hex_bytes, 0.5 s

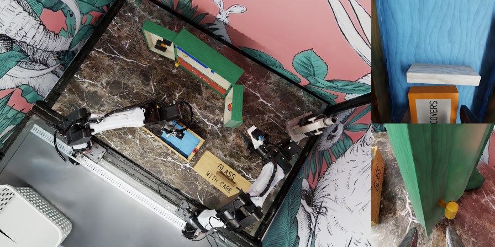R 237 1073 102, -57 38 73, 78 0 62, 29. L -103 1162 135, 8 100 -5, -55 0 -84, 52. Camera 1229, 0 99 12, 100 0 0

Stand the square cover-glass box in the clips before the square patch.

800800800800800800ACF7FD8018017FA801814908
